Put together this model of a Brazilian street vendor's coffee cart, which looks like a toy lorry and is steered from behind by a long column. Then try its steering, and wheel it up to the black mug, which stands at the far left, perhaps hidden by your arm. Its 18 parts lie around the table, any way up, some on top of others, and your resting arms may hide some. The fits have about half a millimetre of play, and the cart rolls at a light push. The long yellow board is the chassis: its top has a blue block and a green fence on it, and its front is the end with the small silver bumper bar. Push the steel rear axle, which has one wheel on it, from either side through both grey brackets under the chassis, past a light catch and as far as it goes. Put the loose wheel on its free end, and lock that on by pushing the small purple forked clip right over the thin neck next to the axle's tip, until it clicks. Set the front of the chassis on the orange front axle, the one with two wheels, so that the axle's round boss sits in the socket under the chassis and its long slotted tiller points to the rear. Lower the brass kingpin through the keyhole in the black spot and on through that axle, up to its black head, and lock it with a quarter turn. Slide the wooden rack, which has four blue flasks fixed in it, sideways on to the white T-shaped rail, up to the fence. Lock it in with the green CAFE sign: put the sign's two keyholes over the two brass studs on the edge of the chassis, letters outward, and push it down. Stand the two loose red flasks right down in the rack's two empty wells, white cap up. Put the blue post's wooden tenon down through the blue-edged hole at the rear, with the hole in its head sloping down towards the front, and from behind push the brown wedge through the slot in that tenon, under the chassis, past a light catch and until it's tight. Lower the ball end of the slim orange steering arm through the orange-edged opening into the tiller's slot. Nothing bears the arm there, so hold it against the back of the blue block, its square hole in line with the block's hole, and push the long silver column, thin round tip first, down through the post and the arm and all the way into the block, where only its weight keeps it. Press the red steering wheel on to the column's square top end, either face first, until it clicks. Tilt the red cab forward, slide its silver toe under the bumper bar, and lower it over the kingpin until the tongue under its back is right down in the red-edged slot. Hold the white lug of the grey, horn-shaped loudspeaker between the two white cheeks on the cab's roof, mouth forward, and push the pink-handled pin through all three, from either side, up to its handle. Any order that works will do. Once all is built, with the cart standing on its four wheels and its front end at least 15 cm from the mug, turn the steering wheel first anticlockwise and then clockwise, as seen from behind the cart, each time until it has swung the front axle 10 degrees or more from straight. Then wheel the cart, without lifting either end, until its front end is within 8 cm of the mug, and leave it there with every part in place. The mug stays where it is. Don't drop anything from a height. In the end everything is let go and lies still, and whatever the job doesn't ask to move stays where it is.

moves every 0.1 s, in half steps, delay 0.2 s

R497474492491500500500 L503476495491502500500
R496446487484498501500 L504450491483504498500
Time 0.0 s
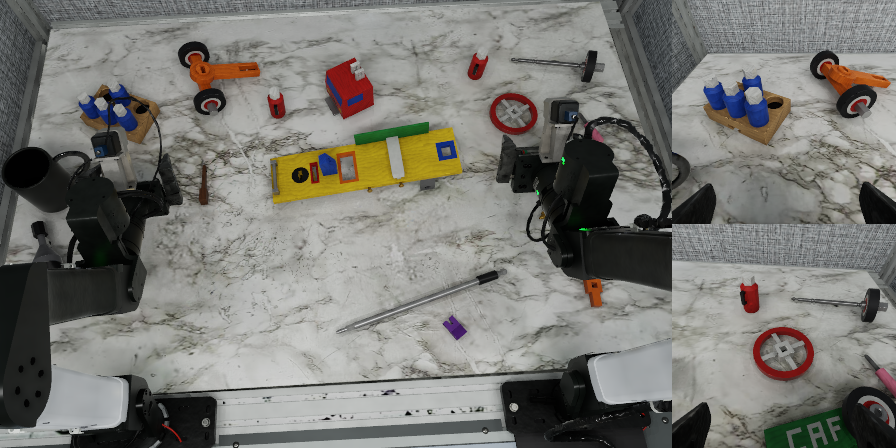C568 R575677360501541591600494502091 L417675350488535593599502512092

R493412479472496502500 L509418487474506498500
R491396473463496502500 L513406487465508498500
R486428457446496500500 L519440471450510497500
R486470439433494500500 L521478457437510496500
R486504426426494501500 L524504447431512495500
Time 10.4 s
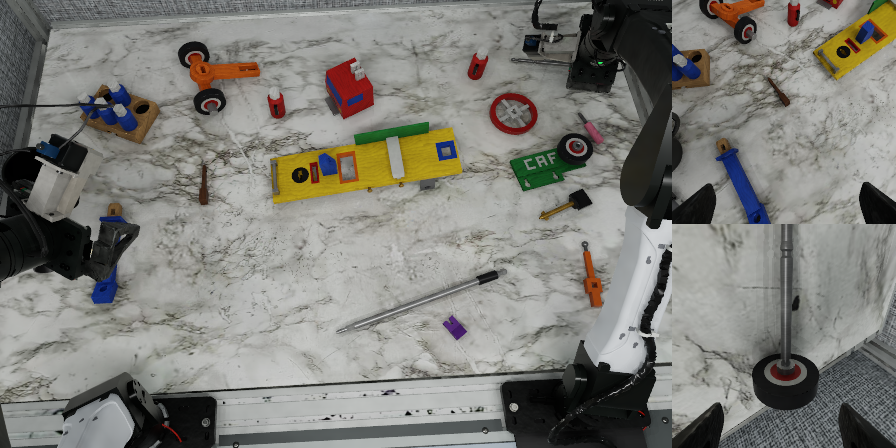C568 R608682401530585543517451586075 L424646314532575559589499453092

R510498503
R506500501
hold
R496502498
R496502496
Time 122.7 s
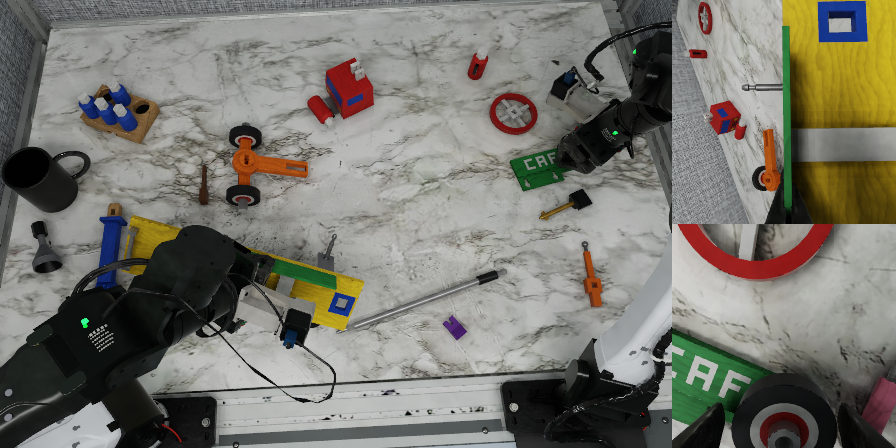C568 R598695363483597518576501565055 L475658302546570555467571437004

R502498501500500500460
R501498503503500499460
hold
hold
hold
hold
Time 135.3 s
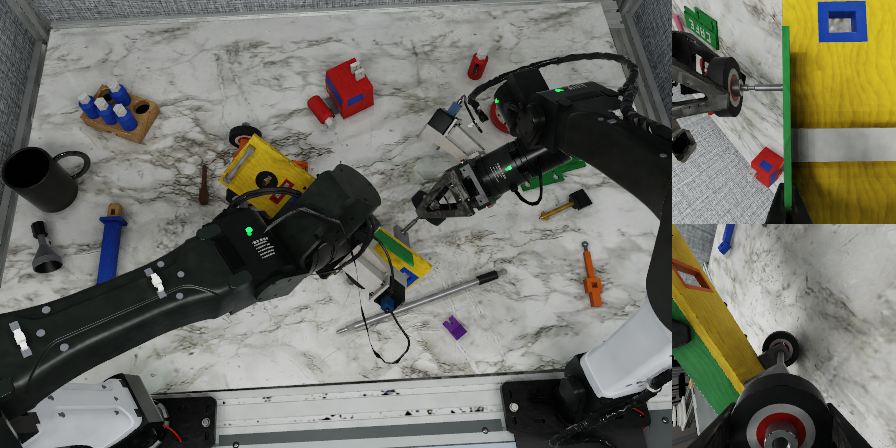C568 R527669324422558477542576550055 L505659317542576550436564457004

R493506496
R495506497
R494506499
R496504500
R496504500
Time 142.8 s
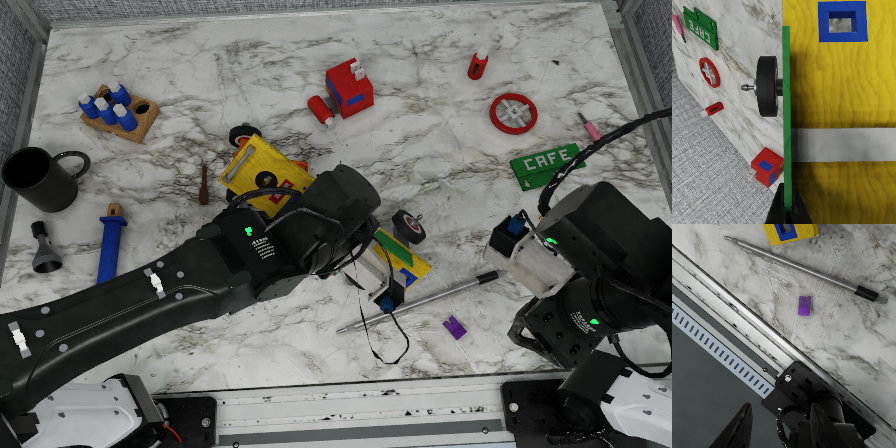C568 R551651277478598498575518564038 L505659316542576550436564457004

R501576530503506468500
R499552529507506477500
R492542534511506483500
R489536535514506489500
R490536533512506490500
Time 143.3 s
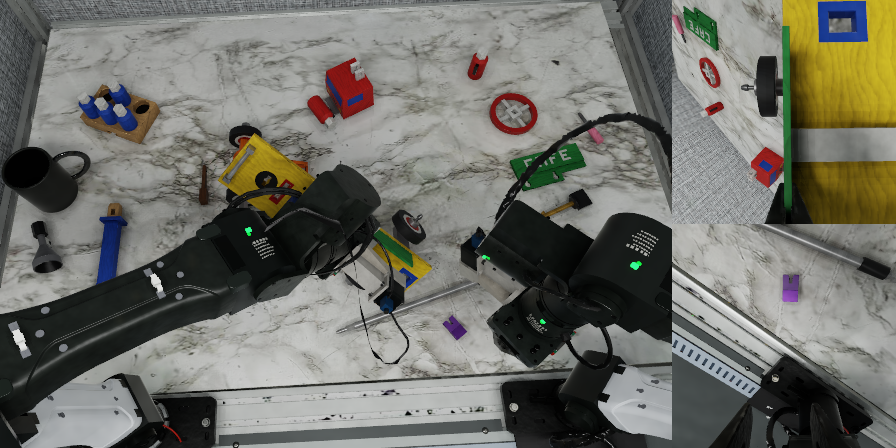C568 R550663279492599494577510563038 L505659316542576550436564457004

R493536532510506489500
R494530530512504490500
R496526527512504490500
R497524523510504489500
R499524524510504489500
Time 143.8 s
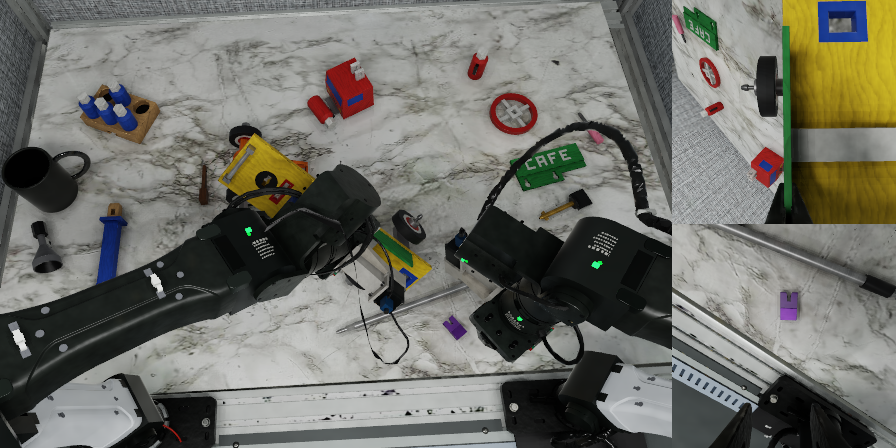C568 R547668281493600496577508563038 L505659316542576550436564457004

R502524523510504489500
R502522523510504489500
R505516521507504490500
R506510519507504490500
R509508518507504490500
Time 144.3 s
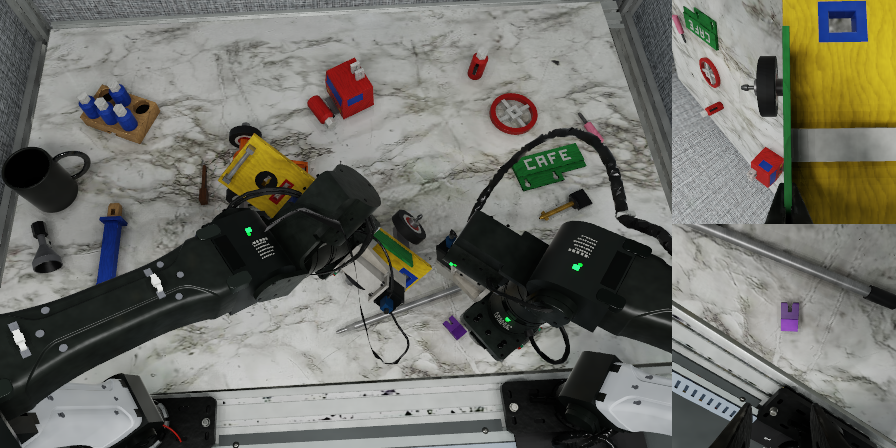C568 R545671282493600497577507563038 L505659316542576550436564457004

R510508516507504490500
R510508516507504490500
R512508517507504490500
R511506514506504492500
R509504509504502493500
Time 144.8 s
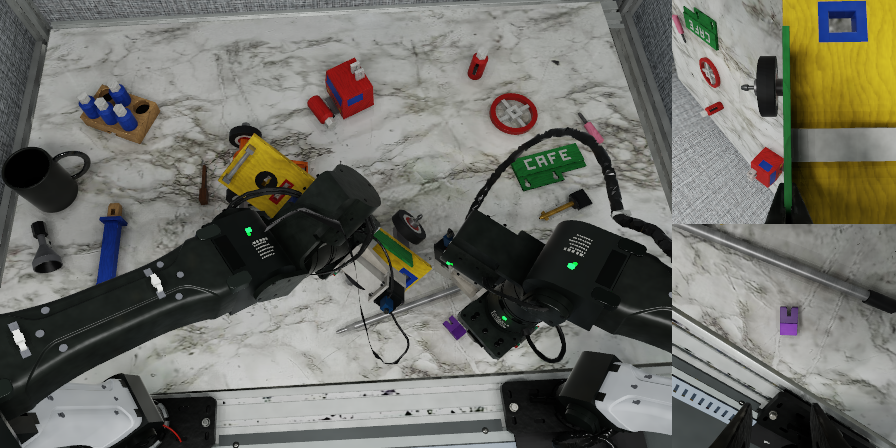C568 R545672283495600498578505563038 L505659316542576550436564457004

R504502504
hold
hold
hold
R489526504
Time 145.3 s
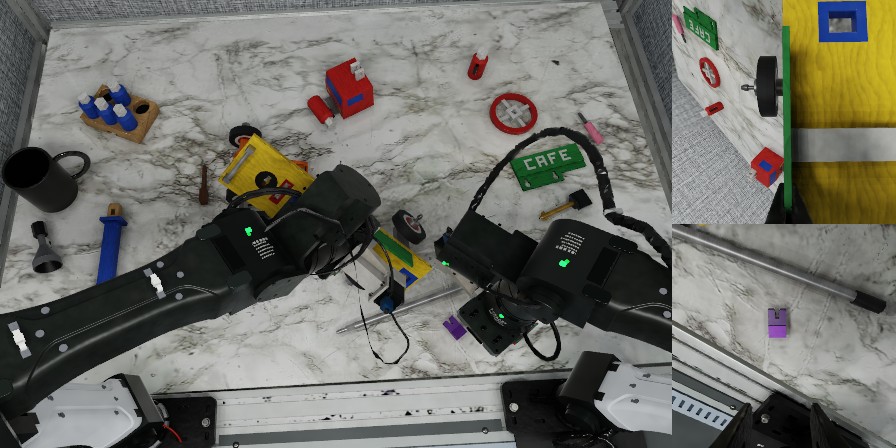C568 R546672284498600500578502562038 L505659316542576550436564457004

R479554505499500497500
R473574509
R468576511
R469544513504498506500
R473520513505498507500
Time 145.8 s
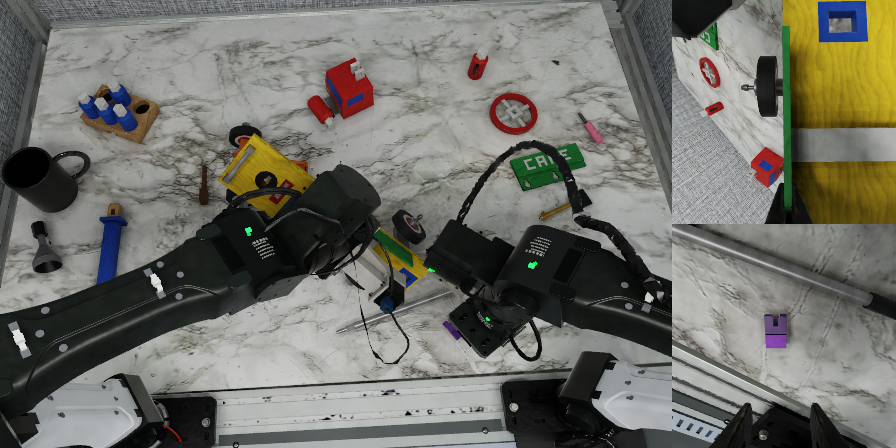C568 R545683284503600497579499562038 L505659316542576550436564457004

R479502510505498507500
R488500505504498504500
R493500501
R496500500
hold
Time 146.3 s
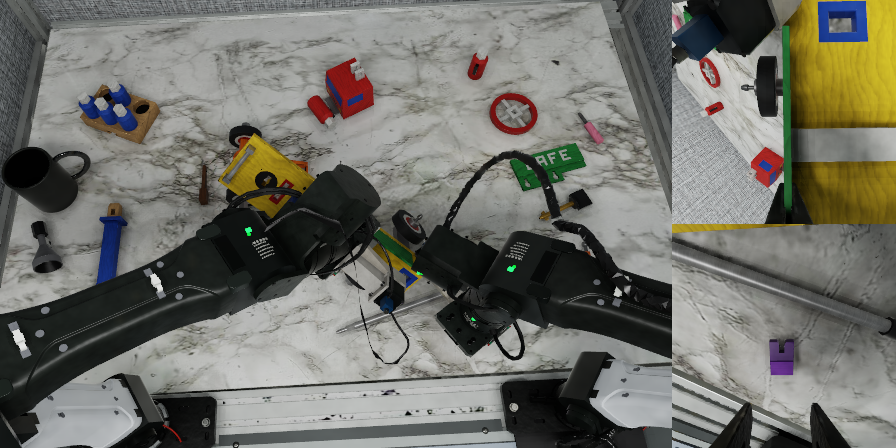C568 R543685286500600499579500562038 L505659316542576550436564457004

hold
L498478499
L496456498503500504497
L476440486
L459424475502502501497
L448416465
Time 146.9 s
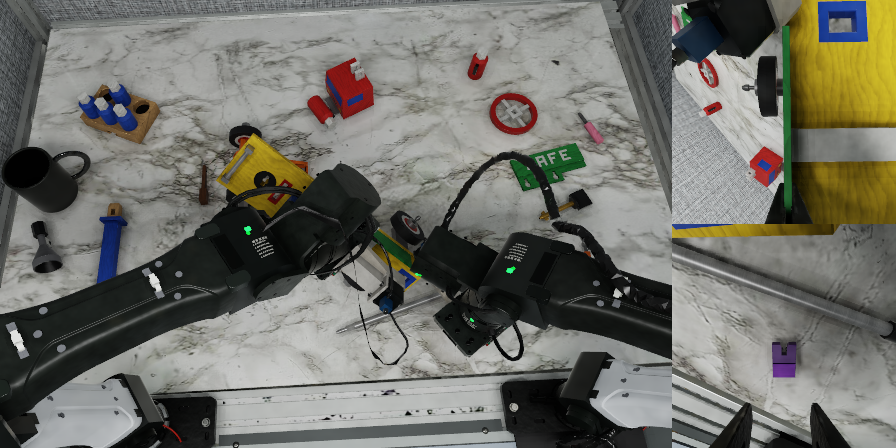C568 R542685286500600500578500562038 L504658316540577549434562456004

L447412463504504496497
L447416458503506495497
L442432455499508497497
L450452462497508501497
L444466459495508506497
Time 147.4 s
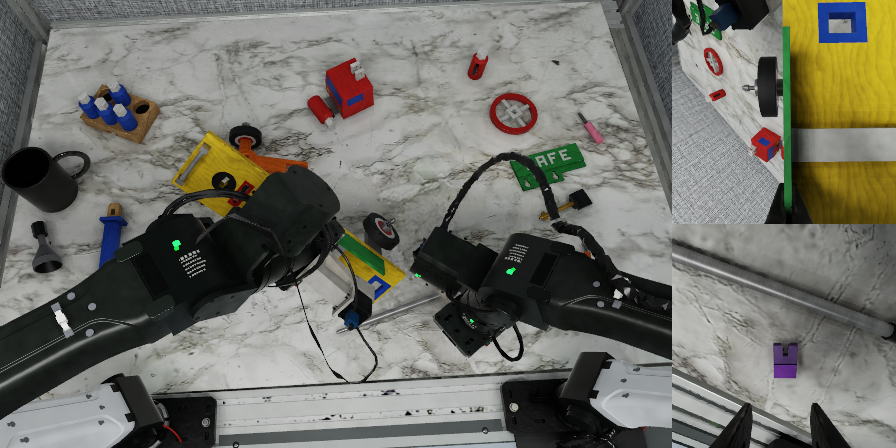C568 R542685286500600500578500563038 L492645308541576550435563458004

L438474458492510507497
L436474457492510507497
L437496460486514511497
L444522463478520513497
L480548490477520515497
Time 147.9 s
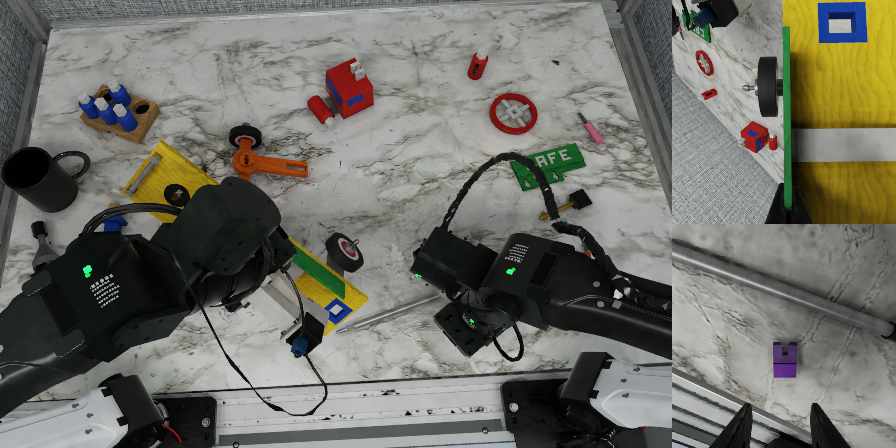C568 R542685286500600500578500563038 L480641300540580546432559457004

L512560508479518512497
L535562520482518509497
L535544520487514503497
L535528524495510497497
L533518523497508496497
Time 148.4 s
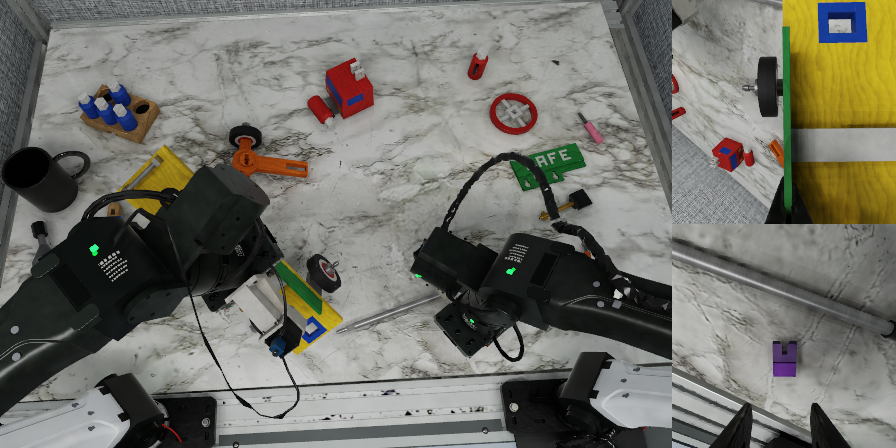C568 R542685285500600500578500563038 L477651301534588533424547454004

L531522522496506498497
L526522520496506498497
L521518517496506498497
L520514514496504498497
L518516513496504498497
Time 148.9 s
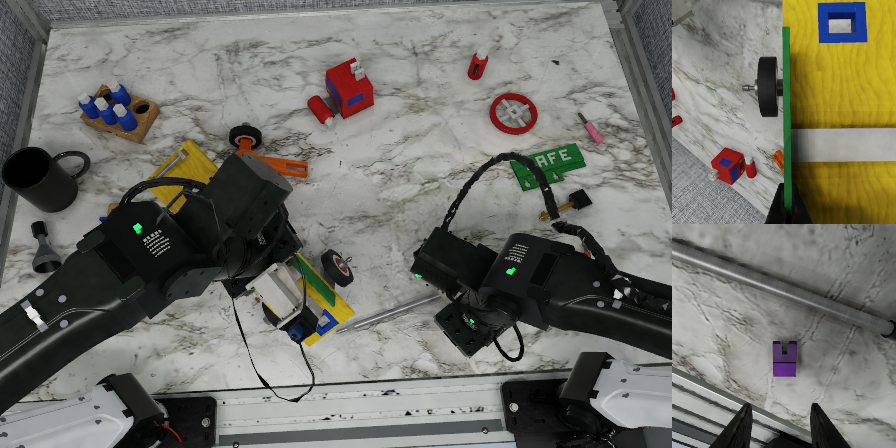C568 R542685285500600500578500563038 L482655305535588532423546456004

L519516512496504498497
L519516512496504498497
L515514510496504500497
L511510505496504500497
L508506502496504498497
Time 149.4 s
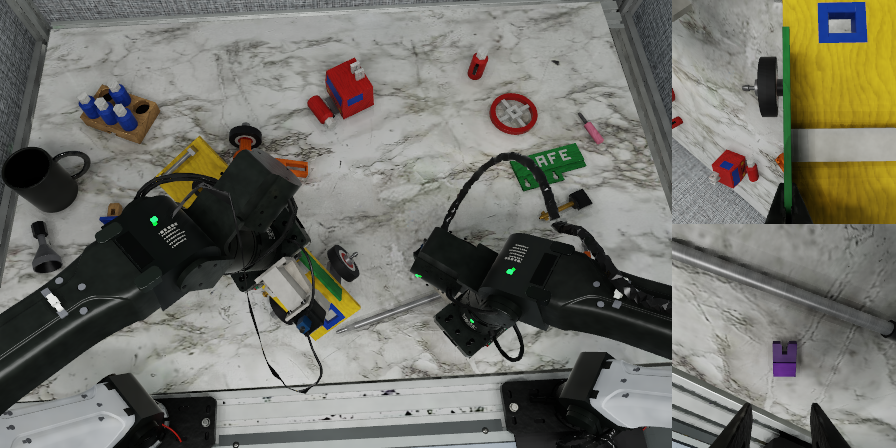C568 R542685285500600500578500563038 L484657307535588532423546456004

L506504501496504498497
L506504501496504498497
L506504501496504498497
L504504500
L504502500
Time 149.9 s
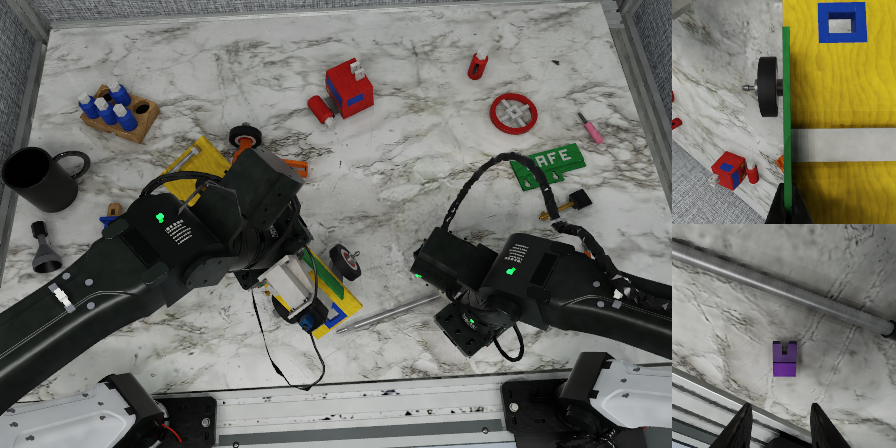C568 R542685285500600500578500563038 L484658308535588531423546456004

hold
hold
hold
hold
hold
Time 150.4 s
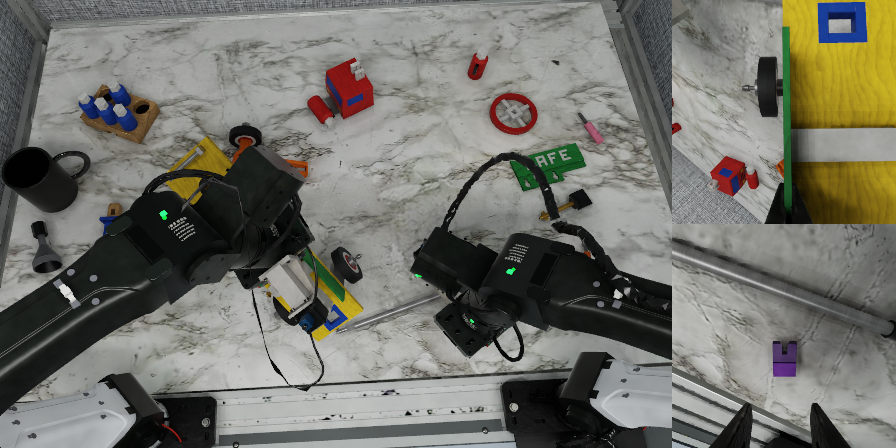C568 R542685285500600500578500563038 L485659307536589529423546456004

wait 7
R499516502499500502500
R501532503
R499532502
R496532504
R490530506500500504500
R491530504
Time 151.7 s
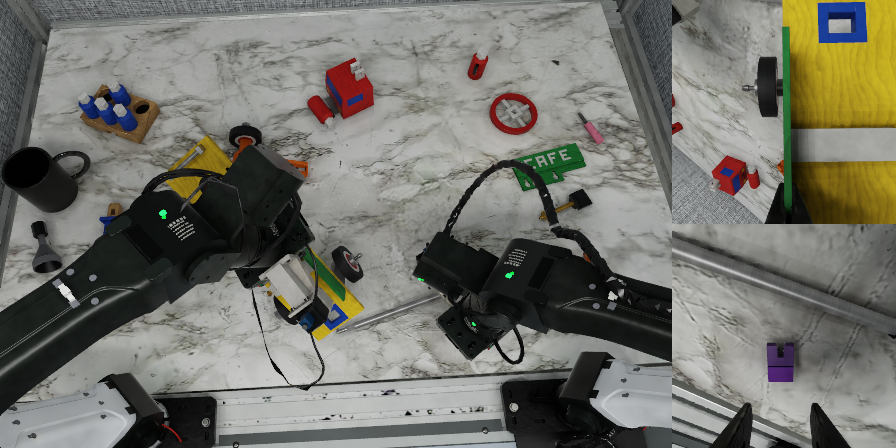C568 R543689285500600500578500562038 L485658308536588529423546456004

R492528503
R491520504
R492520503
R492520503
R493524501
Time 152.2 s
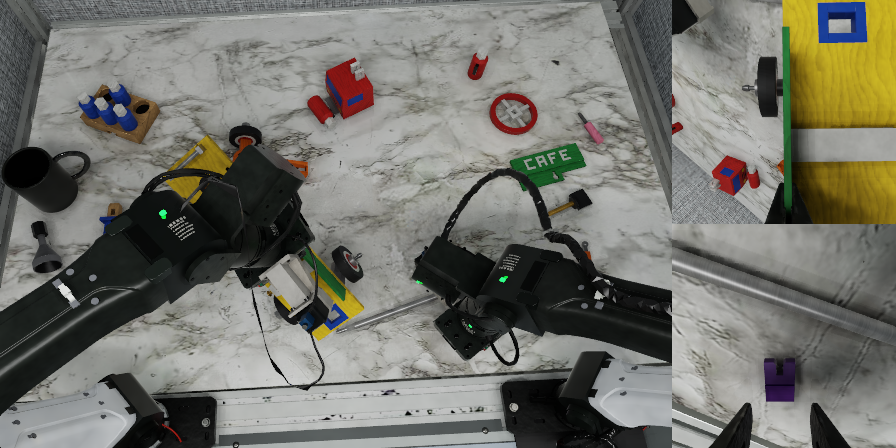C568 R543693286499600500579500562038 L485658308536588529423546456004

R493522501
R495518502
R495512502
R496508500
R496506500
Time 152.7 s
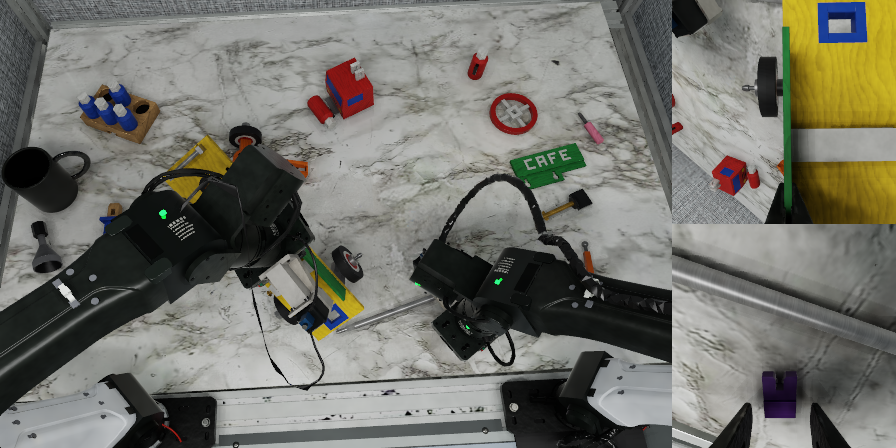C568 R543695286499600500579500562038 L485658308536588529423546456004

R496506498
R498506499
R498504499
hold
hold
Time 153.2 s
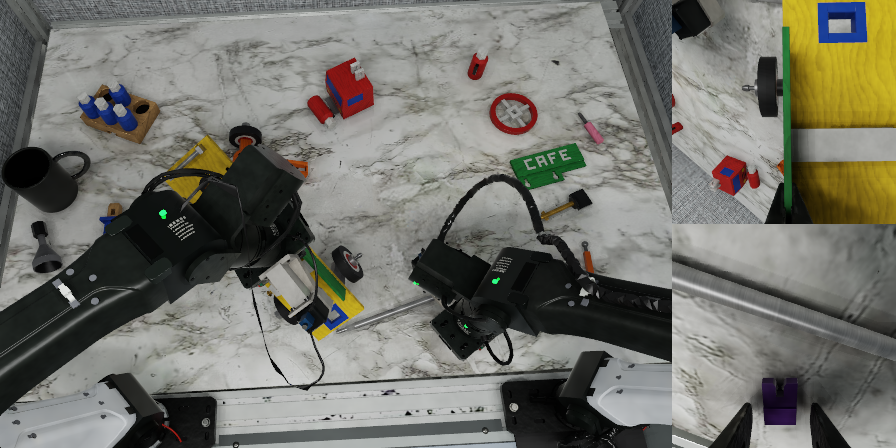C568 R543696286499600500578500562038 L485658308536588529423546456004

R499500497499500502461
R499500497499500502461
R501500498500500500482
R501500498500500500481
R501500498500500500481
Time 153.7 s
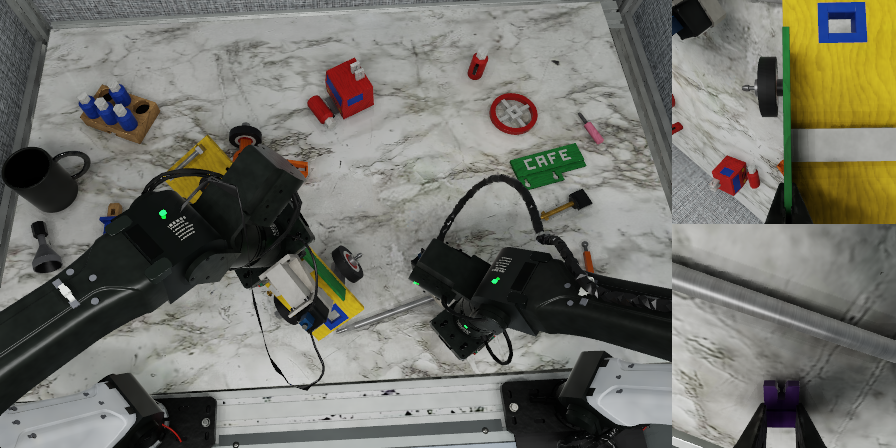C568 R542696286499600500578501562019 L485658308536588529423546456004

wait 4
R501472498
R501446498
R497418496496496504490
R487398498493490510490
R484404492483480516490
R488416483476470517490
R485434477471462522490
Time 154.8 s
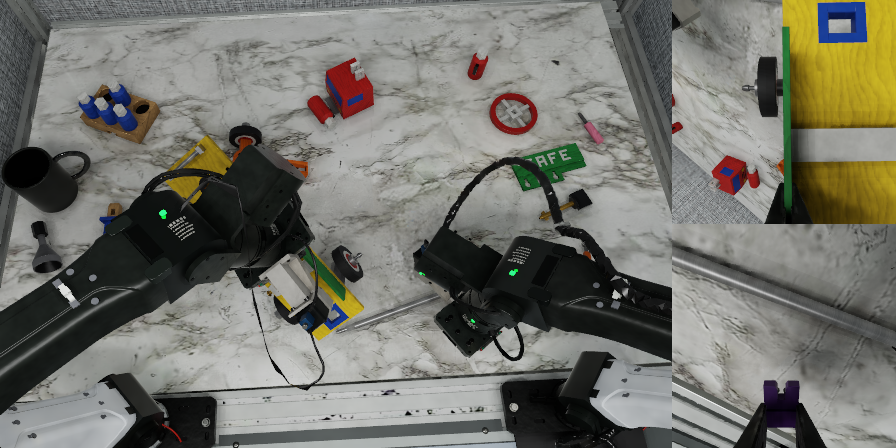C568 R541684286493600498576506565019 L485658308536588529423546456004

R476442477471458526490
R466450483472456533490
R459454488475456537490
R451460496480458541490
R446462500481458547490
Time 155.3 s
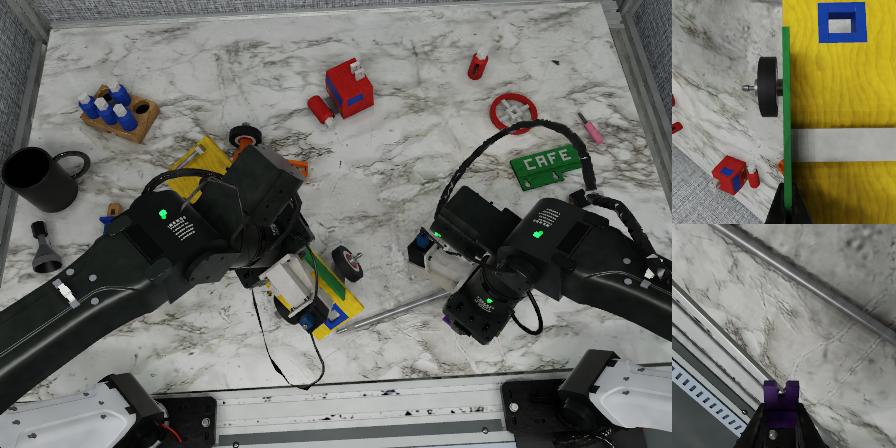C568 R538676284483597482562525575019 L485658308536588529423546456004

R442466509486460551490
R438468516488462552490
R434474525492464556490
R430476532497466559490
R430480541500468563490
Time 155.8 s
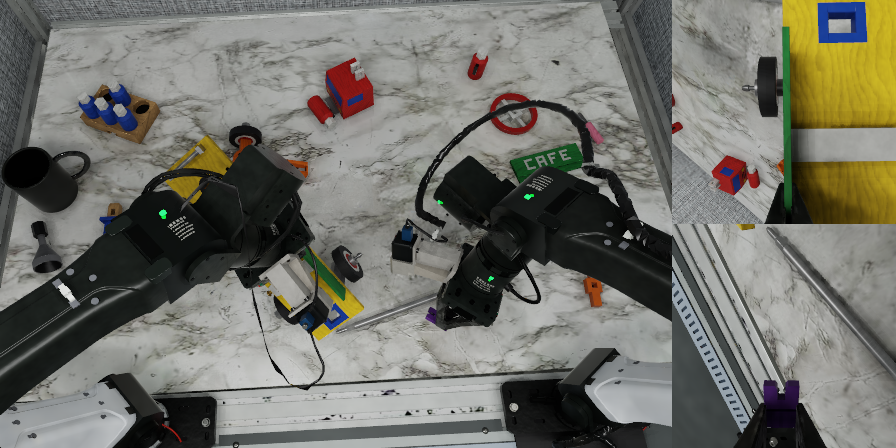C568 R530673286465587464534547581019 L485658308536588529423546456004

R430482546504470564490
R431488553507474566490
R435492555511476568490
R436496557514478567490
R440498557514480565490
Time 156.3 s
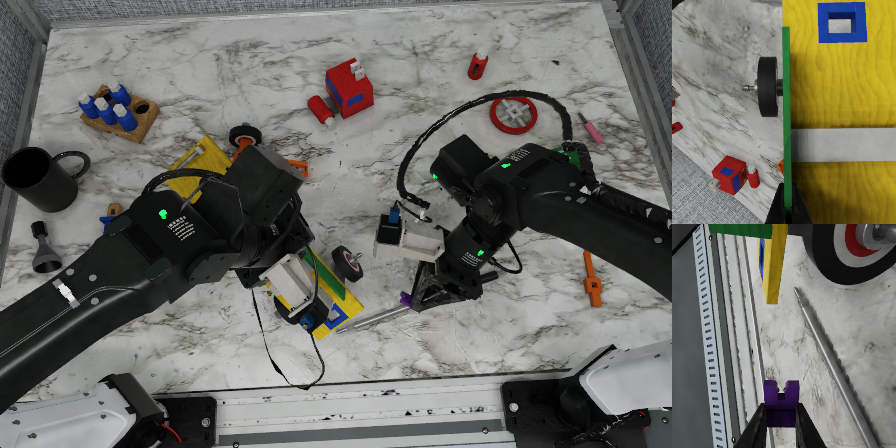C568 R522675292449574457508555583019 L485658308536588529423546456004

R451492545513486551490
R457490541513488546490
R461488539513490542490
R463492539511492541490
R471492532508496533490
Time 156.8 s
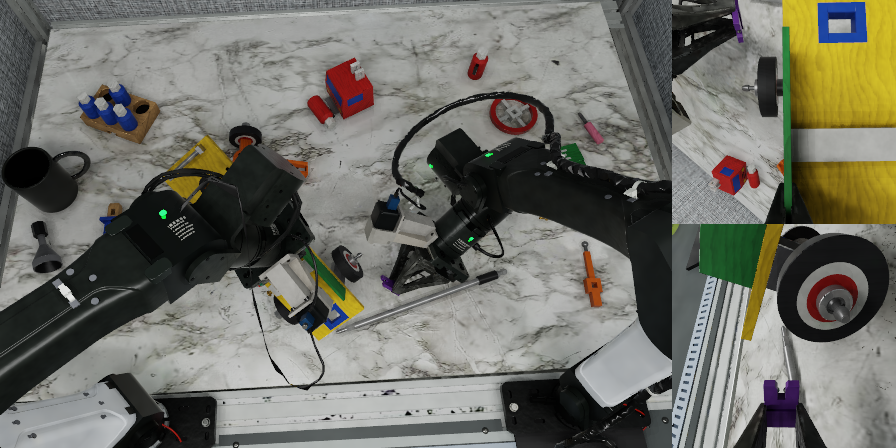C568 R515679300434559454485549586019 L485658308536588529423546456004

R471486528508496529490
R471482526507498526490
R471484526504498524490
R471486526504498524490
R471484526502498523490
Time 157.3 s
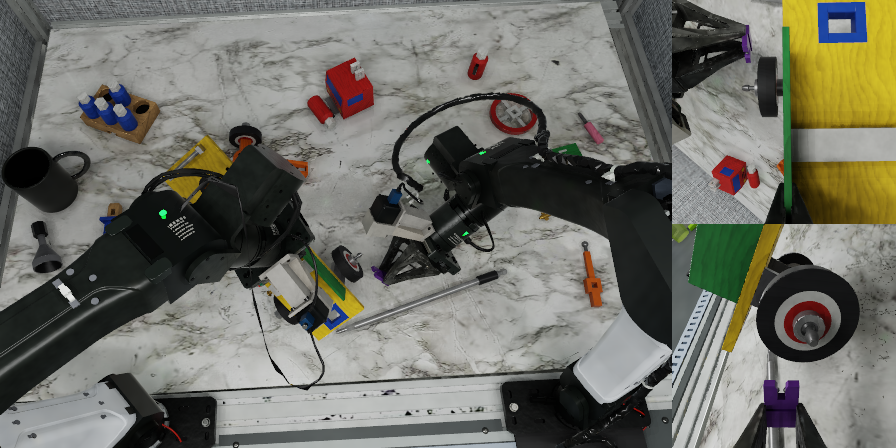C568 R512681303428553455477543588020 L485658308536588529423546456004

R474484525503498521490
R479482521503498517490
R482482518502500514490
R487482513499500511490
R487484513499500511490
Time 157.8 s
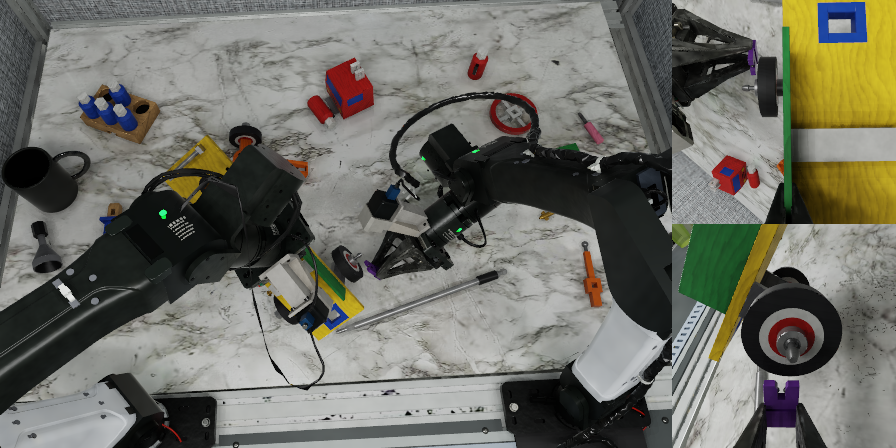C568 R510681305426550455473539588020 L485658308536588529423546456004

R487484512497500510490
R487484512497500510490
R491488509498500508490
R496492503
hold
